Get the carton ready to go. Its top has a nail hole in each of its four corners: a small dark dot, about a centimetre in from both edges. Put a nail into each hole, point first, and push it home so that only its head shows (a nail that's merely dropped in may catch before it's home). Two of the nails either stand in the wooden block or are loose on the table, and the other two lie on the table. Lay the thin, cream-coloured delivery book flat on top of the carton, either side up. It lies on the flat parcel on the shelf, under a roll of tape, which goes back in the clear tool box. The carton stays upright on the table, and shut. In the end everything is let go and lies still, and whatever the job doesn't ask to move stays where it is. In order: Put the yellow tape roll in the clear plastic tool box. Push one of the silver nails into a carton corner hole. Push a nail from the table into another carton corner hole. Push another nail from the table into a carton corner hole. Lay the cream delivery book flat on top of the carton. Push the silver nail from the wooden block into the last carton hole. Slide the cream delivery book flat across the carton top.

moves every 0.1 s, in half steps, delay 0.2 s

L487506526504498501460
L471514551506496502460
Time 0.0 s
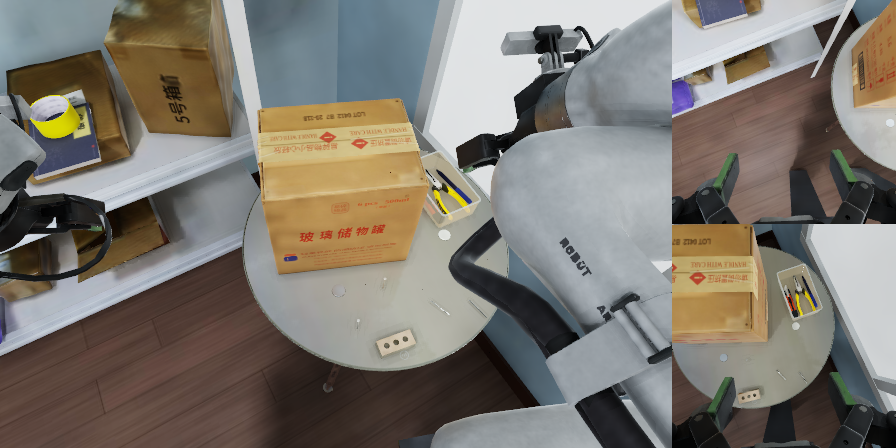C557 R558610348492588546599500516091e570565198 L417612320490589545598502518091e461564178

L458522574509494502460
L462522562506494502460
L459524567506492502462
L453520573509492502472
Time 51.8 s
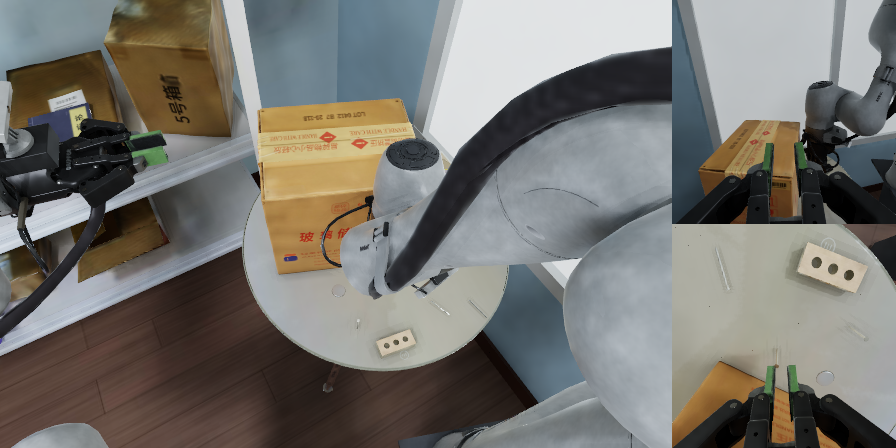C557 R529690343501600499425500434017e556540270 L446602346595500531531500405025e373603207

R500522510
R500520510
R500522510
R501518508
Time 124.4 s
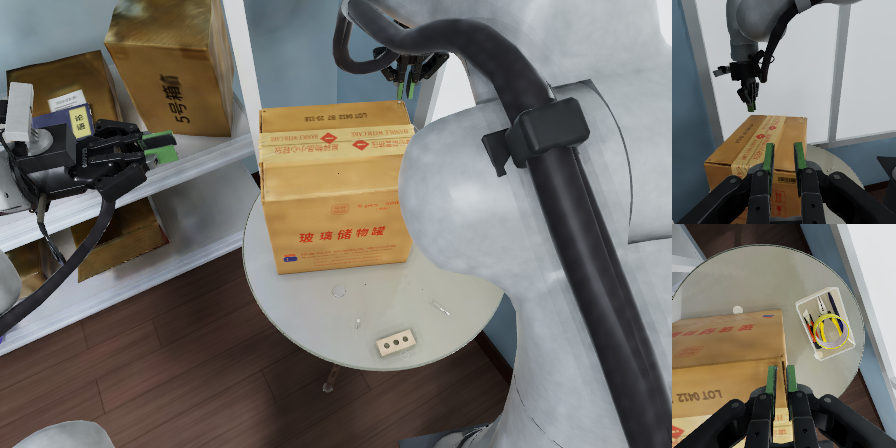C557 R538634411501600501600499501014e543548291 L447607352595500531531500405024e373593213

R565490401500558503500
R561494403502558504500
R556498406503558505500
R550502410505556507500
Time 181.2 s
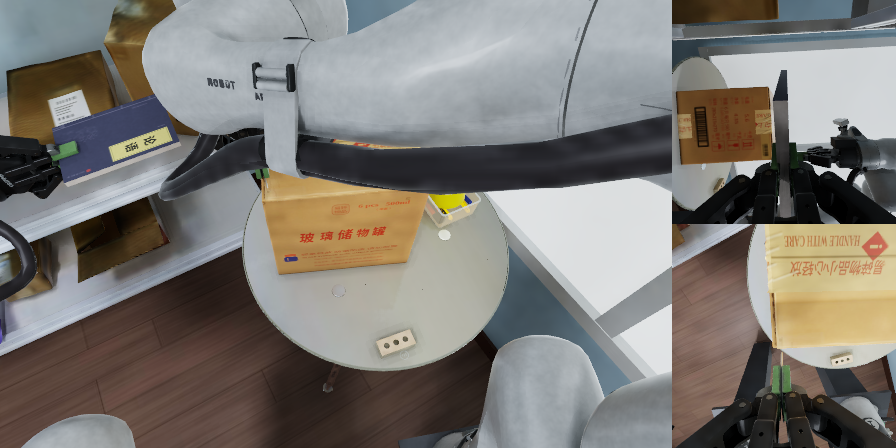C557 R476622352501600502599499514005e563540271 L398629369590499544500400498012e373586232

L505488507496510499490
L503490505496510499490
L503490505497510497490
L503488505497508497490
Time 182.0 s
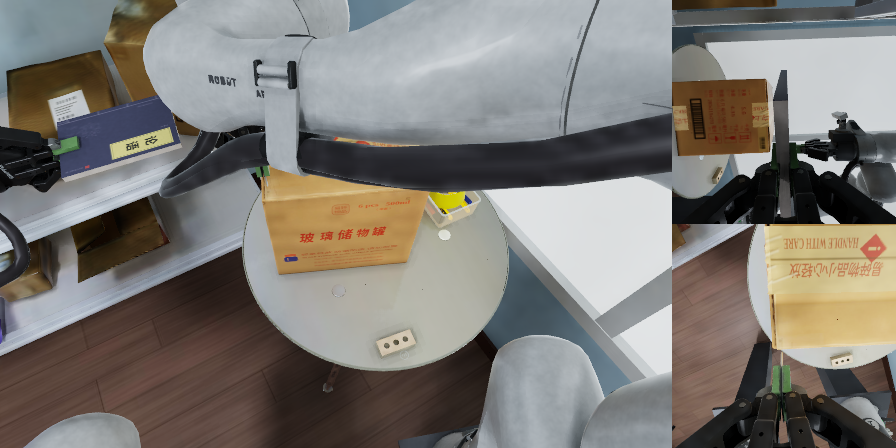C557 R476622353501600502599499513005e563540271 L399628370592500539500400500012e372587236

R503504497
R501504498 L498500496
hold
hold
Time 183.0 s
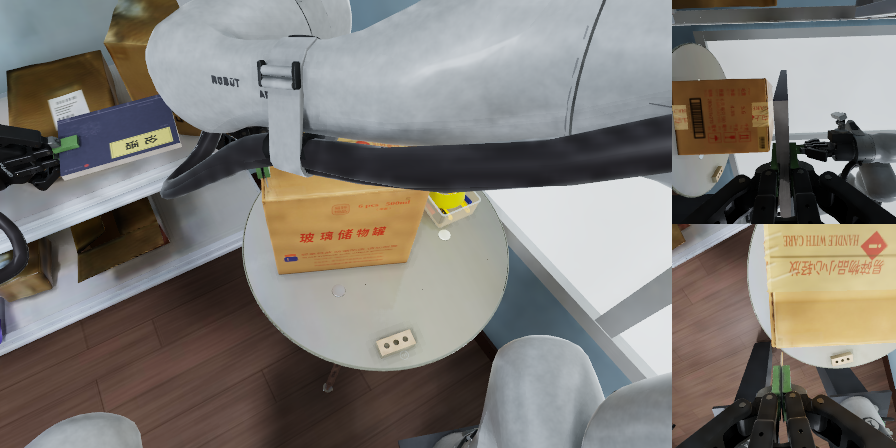C557 R477622352500600501599499514005e564540271 L399628370592500538499400500012e372587237

L504498498
R499508504498502499496 L503500500
R498514509 L503500500
R497516510 L503500500
R494520513 L503500500
R491522514497502500496 L503500500
R492524516
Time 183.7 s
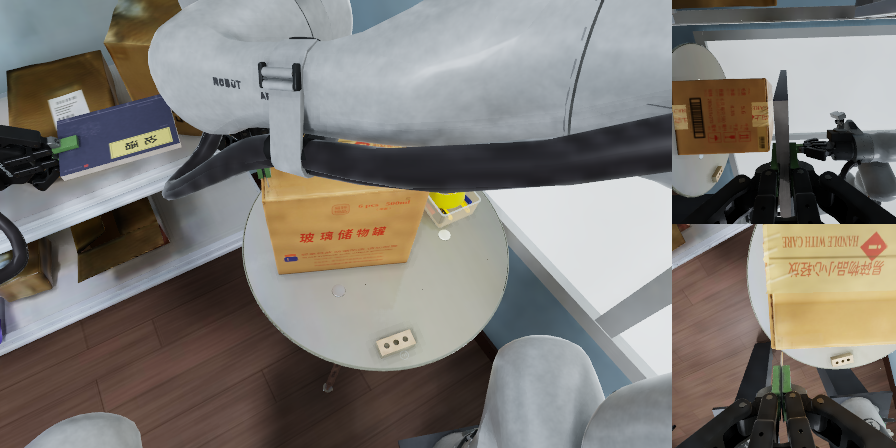C557 R477623353500600501599500513005e563540271 L399628370592500538499400500012e372587237

R494522513
R496522512
R495516509
R495512509
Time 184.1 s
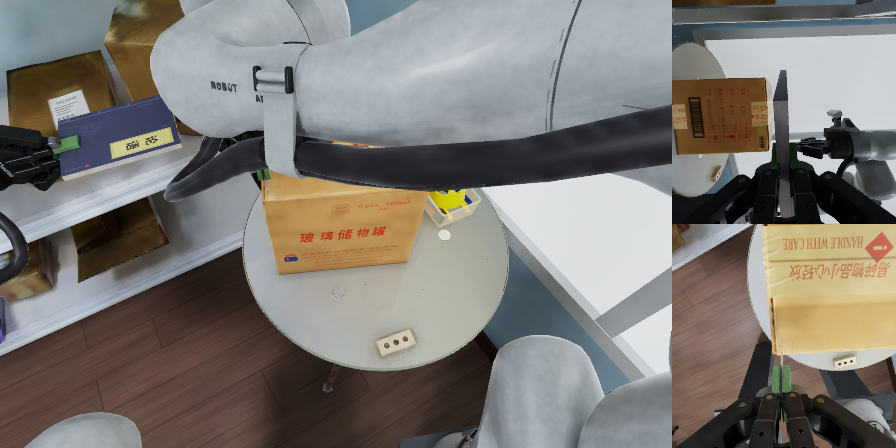C557 R476625354500600501599500512005e562540271 L399628370593499538499400500012e372587237

R497508507
R497506507
R497506507
R497506507
R497506507
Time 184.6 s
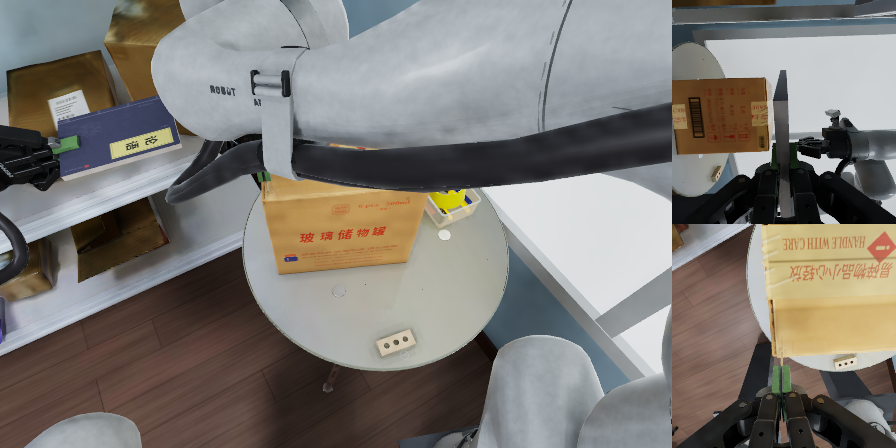C557 R476626354500600501599500512005e561540271 L399628369593499538499400500012e372587237

R495502506
R495500503
R495496503
R496494502
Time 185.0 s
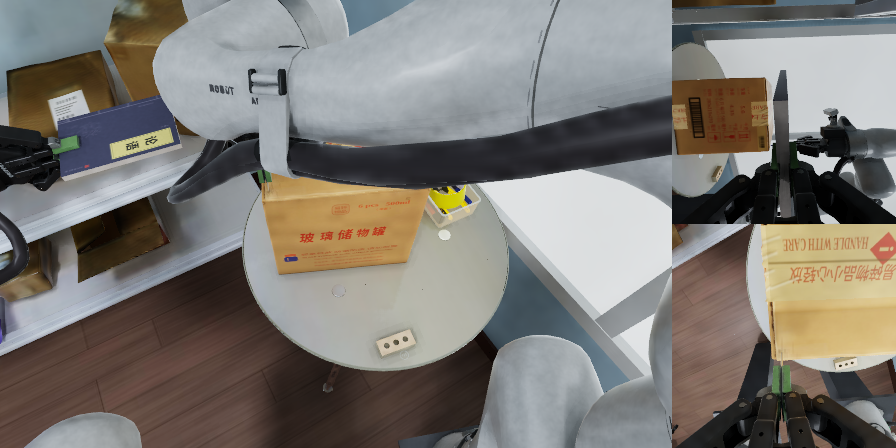C557 R476628354500600500599500512005e560540271 L399628369593499538499400500012e372587237

R497496500
hold
hold
R503500497
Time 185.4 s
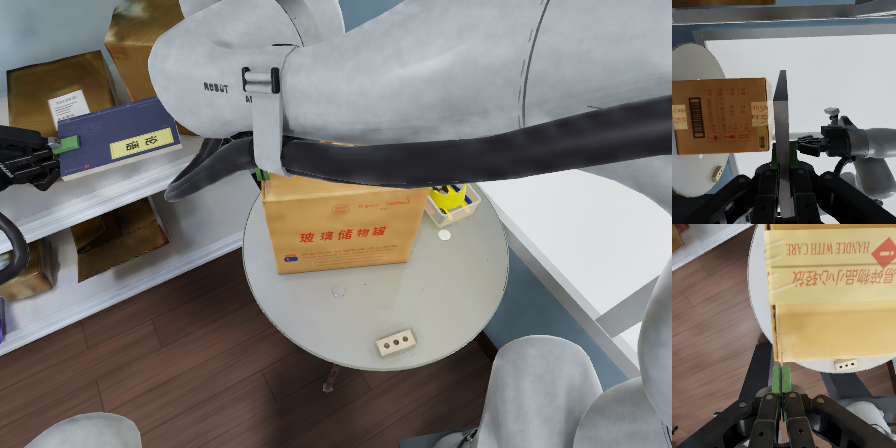C557 R475627355500600501599500512005e559540271 L399628370592499538499400500012e372587237

R503500497
R503500497
R503500497
R503500497
R503500497
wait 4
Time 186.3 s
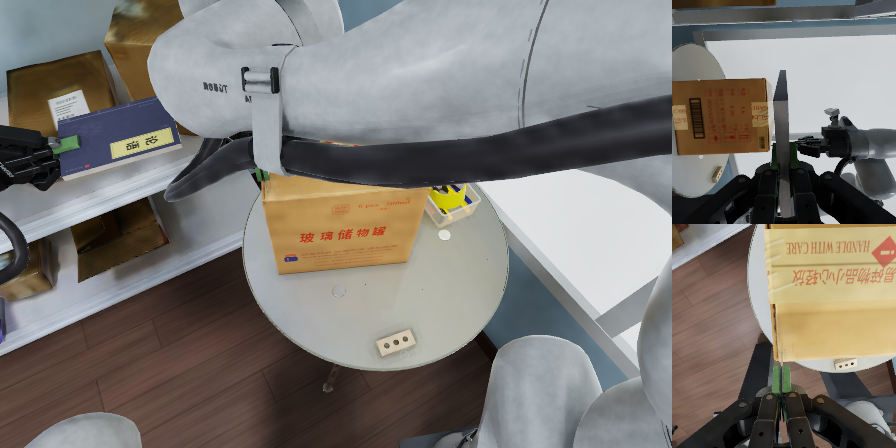C557 R476627355500600500599500512005e559540271 L399628370592499538500400500012e372587237

R501500498
R501502498
R501504498
R501506498
R501508498
R501510498
R501512498
R500514500
R500516500
R500518500
R497516500
R497512500
R496510502
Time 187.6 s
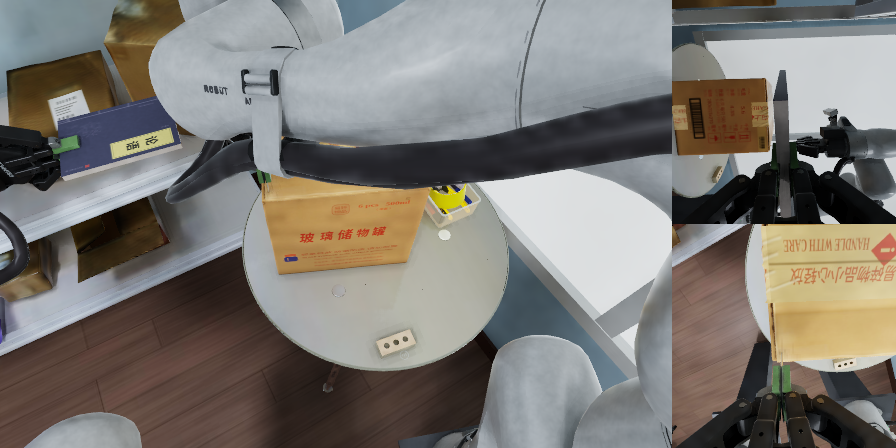C557 R476628354501600500599499512005e559540271 L399628370592499538500400500012e372587237

R496510502
R496510502
R496510502
R497510500
R499510502
R500510500
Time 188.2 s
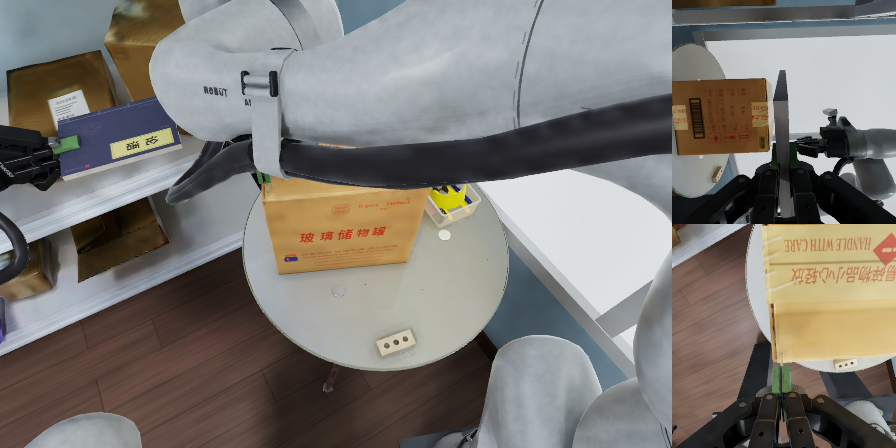C557 R476628355501600500599499512005e559540271 L399628370592499538500400500012e372587237

R500508500
hold
R499494502
R499492502
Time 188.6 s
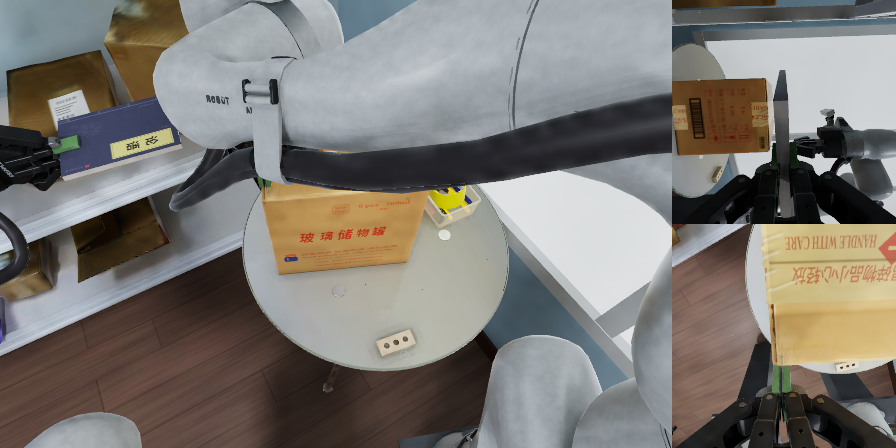C557 R476631354501600500599499512005e559540271 L399628370592499538500400500012e372587237

R499492502
R499492502
R499492502
R500494500
R500496500
R501496498
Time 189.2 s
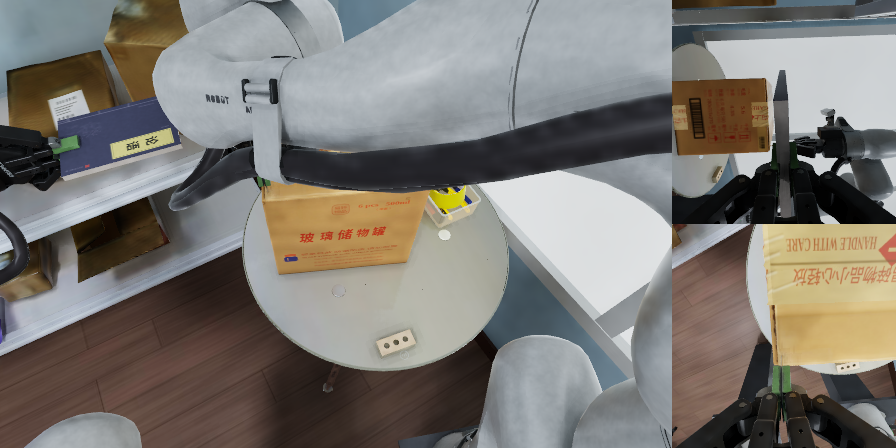C557 R475630355500600500599500512005e559540271 L399628370592499538500400500012e372587237

R501496498
R501496498
hold
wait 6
R501512498
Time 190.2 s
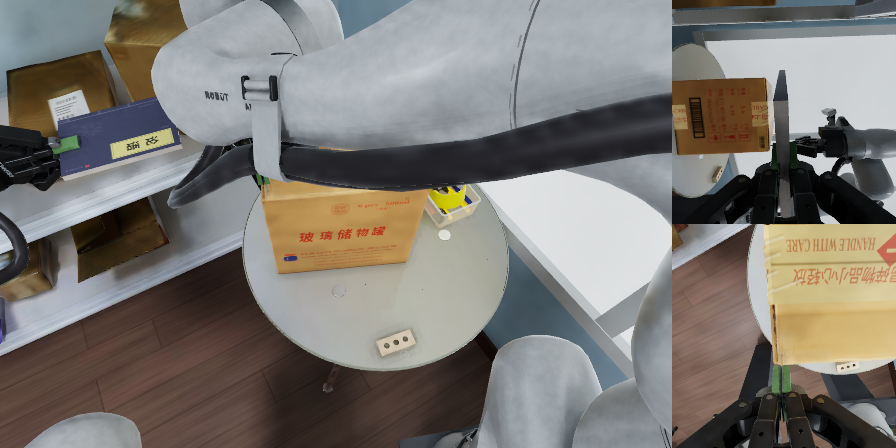C557 R475629355500600500599500512005e559540271 L399628370592499538500400500012e372587237

R501522498
R501532498
R502540501
R500538503
R499540504
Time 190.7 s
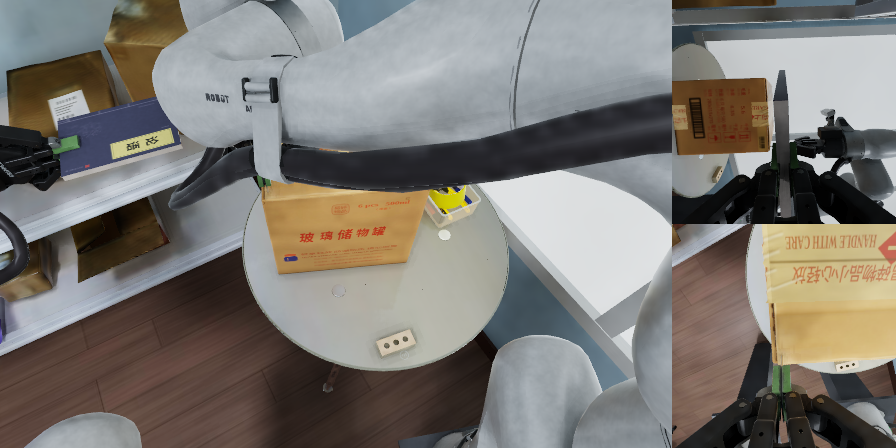C557 R476631354501600500599500513005e559540271 L399628370592499538500400500012e372587237

R498538506
R499538507
R498534509
R498532509
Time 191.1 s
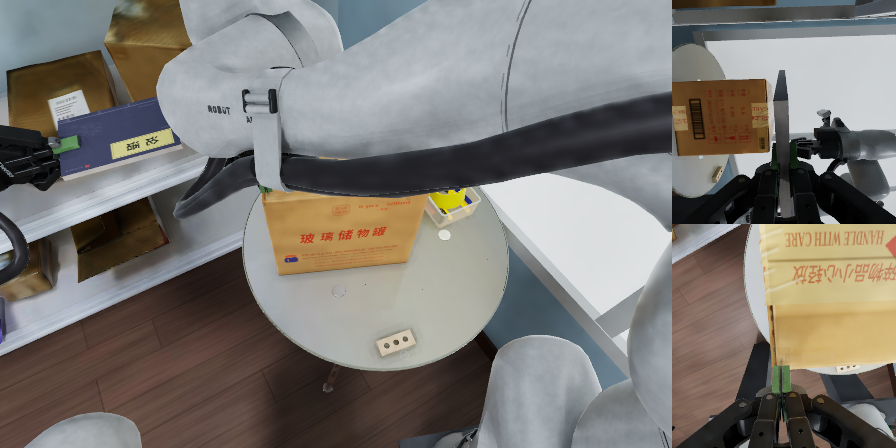C557 R476634354501600500599499513005e558540271 L399628370592499538500400500012e372587237

R498532509
R497530510
R497530510
R497528510
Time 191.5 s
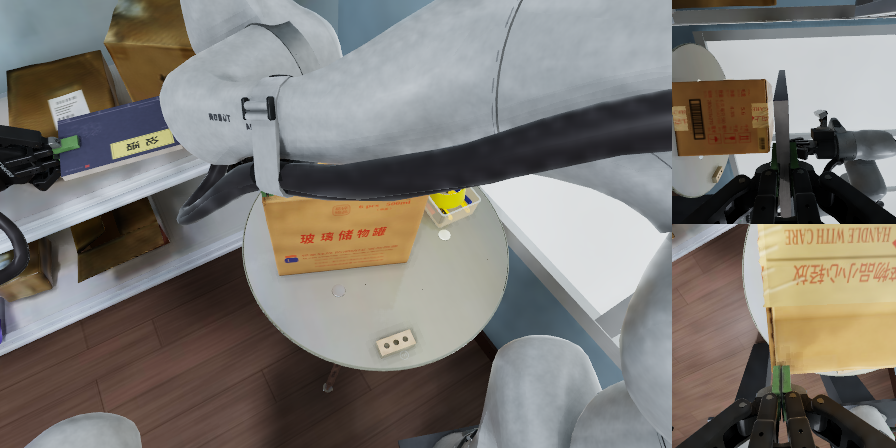C557 R476636353501600499599499513005e558540272 L399628370592499538500400500012e372587237

R497526510
R497522510
R497520510
R497518510
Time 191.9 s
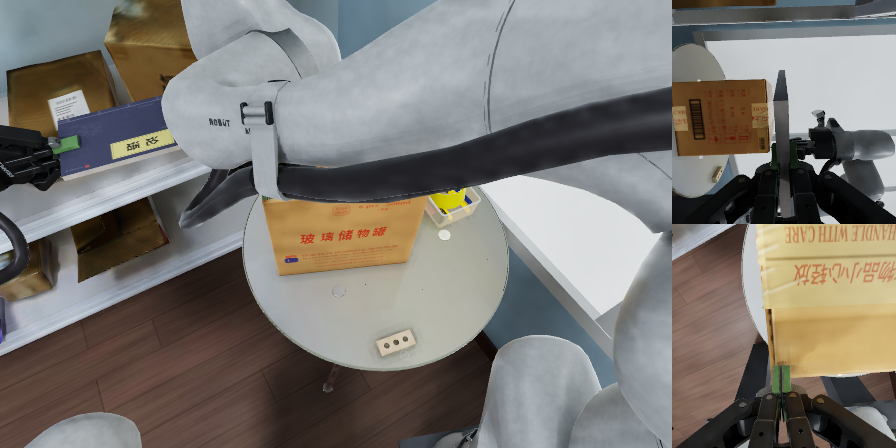C557 R476637353501600499599499513005e557540272 L399628370592499538500400500012e372587237

R497516510
R498514509
R498510506
R498506506
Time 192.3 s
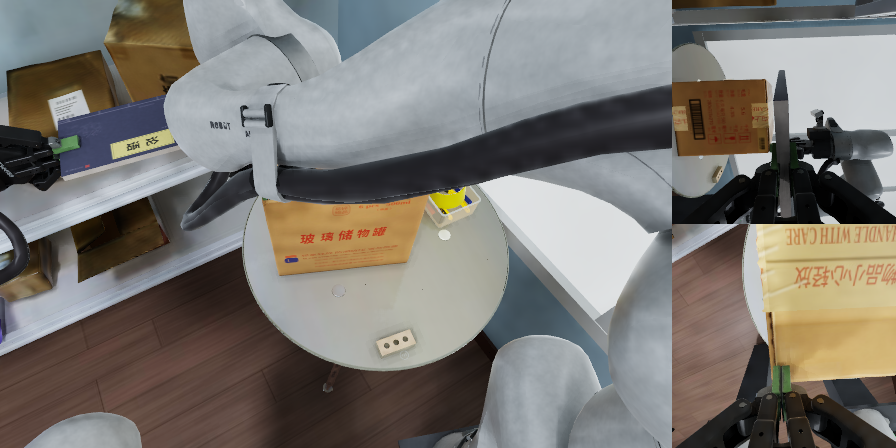C557 R476639354500600500599500513005e557540272 L399628370592499538500400500012e372587237

R499506504
R500504503
R500504503
R500504503
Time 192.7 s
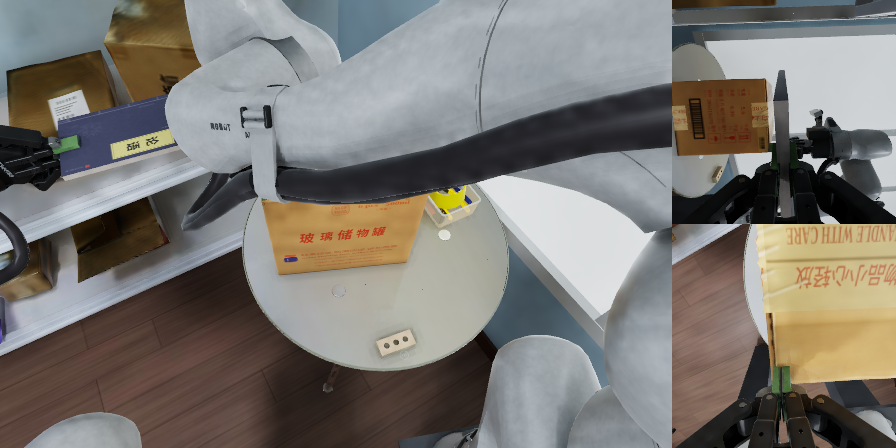C557 R476639354500600500599500512005e556540272 L399628370592499538500400500012e372587237

R500504503
R502504501
R502504501
R502504501
R502504501
R502504501501500498514
R502504501501500498510
R502506501501500498508
R505506497
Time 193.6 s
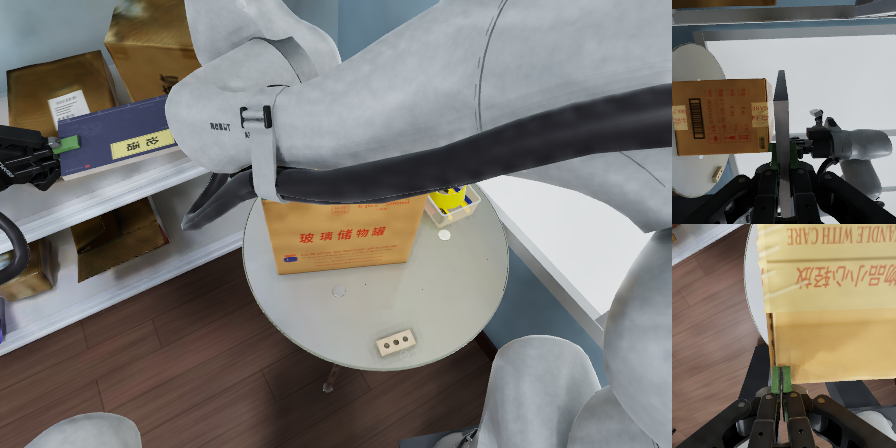C557 R475639355499600501599501512015e556540272 L399628370592499538500400500012e372587237

R505506497
R505506497
R505504497
R505504497
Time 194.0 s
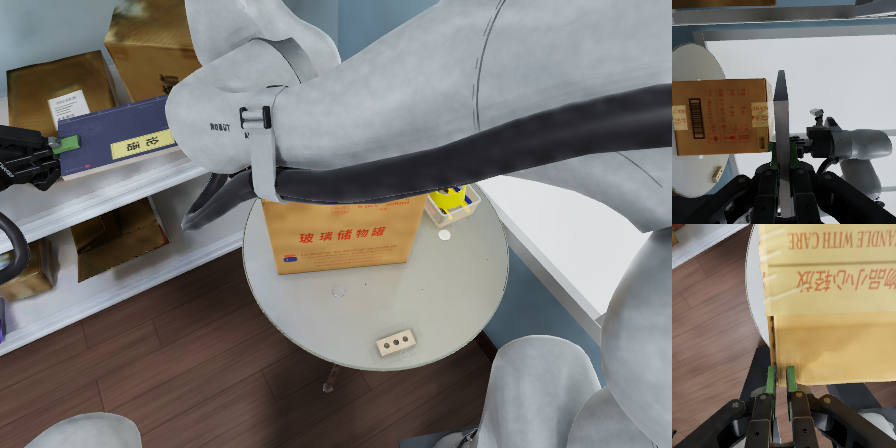C557 R475639355499600501599501512014e556540272 L399628370592499538500400500012e372587237

R505504497
R505504497
R505504497
R505504497
R507476495
R509446495
R509436495
R529420487504500498500 L530500504500504500490
R546410478508498499500 L561500508500506500490
R561406470510500500500 L588502509500510500490
R555418467509502502500 L576500508500508500490
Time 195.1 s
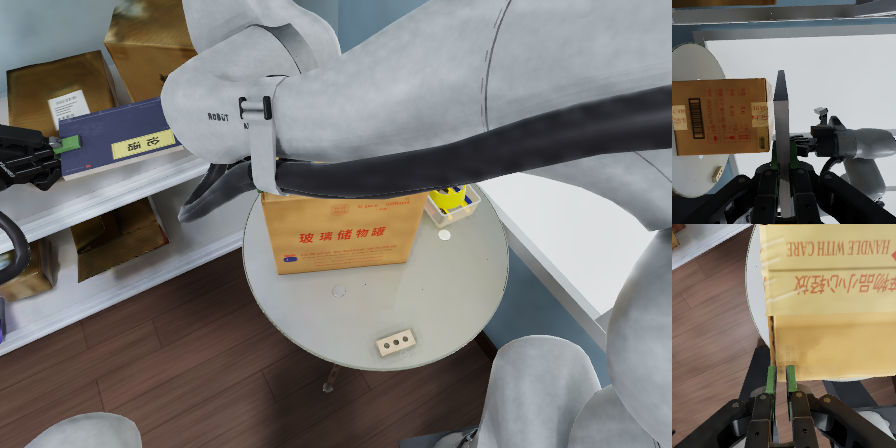C557 R477634356501600503599499514014e559540271 L402628370593499537499400500012e373587238

R563424461510504503500 L579500508500506500490
R571428457512504504500 L580500506500506500490
R581428455515504504500 L589500505500506500490
R568438457512504504500 L571500501
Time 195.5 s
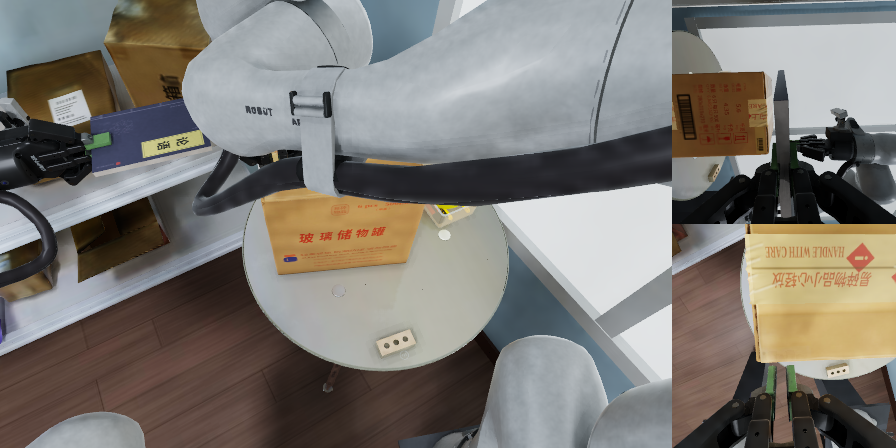C557 R483625354500600508599499514014e571540269 L414628372595500532500400500012e373586240

R572436458512504504500 L574500504500504500490
R577436459515504504500 L579500505500506500490
R582430459517506501500 L589500505500506500490
R570442464514506501500e591532448 L573500505
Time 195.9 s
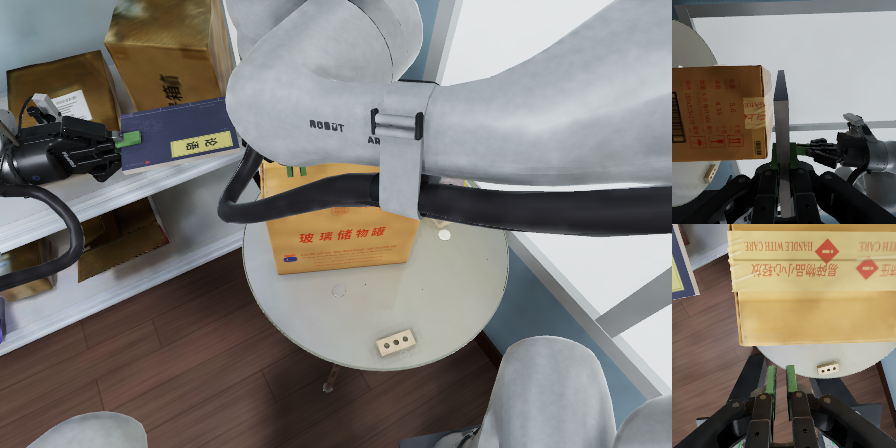C557 R491618351498599513599500515014e583542264 L425628373596500528500400500012e373586243

R573440464516506503500 L576502505500504500490
R577438465516506503500 L580502503500506500490
R586434464519506502500 L589504505500506500490
R572442468516506503500 L571502504
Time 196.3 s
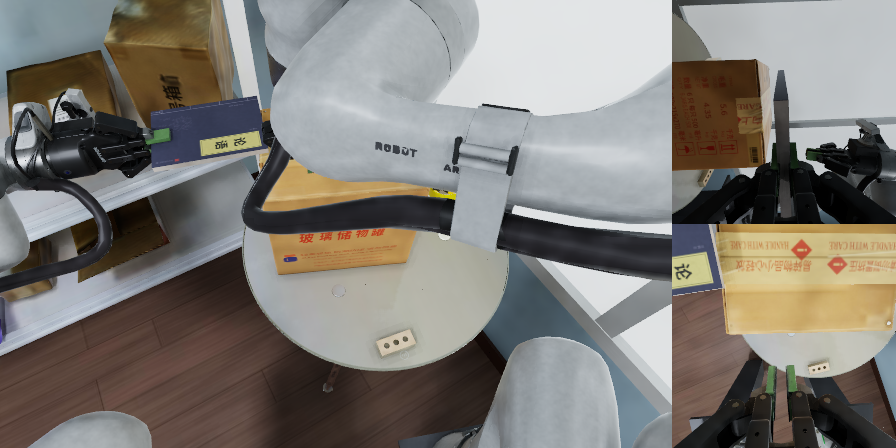C557 R499612347498598519599500515014e593546259 L437628375597500524500400500012e374585247

R556458476512506502500 L574504504500504500490
R541474482509506502500 L579504505500506500490
R530482488506506499500 L586504505498506499490
R525484492507508498500 L571504504
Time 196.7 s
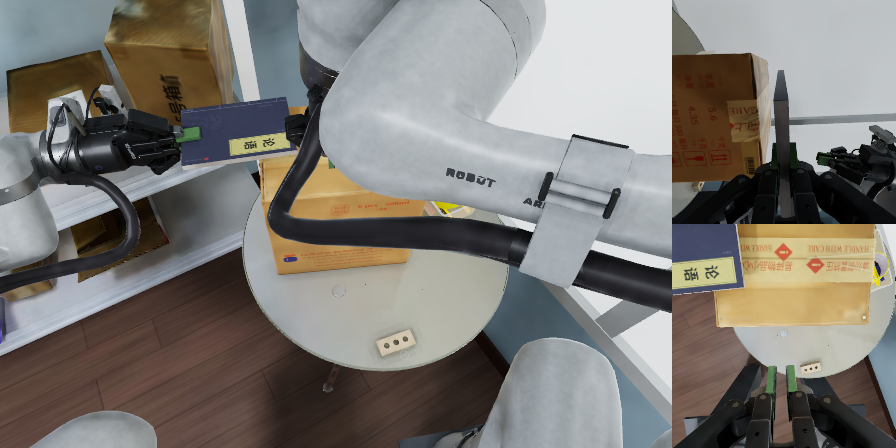C557 R505606345495597523599501516014e600549254 L449629376598500520500400500012e375585252

R523484493505508497500 L564512503500502500490
R522482495505508497500 L553518502500502500490
R521484494504506498500 L546522501e500510518
R515486494 L536518501e499512514
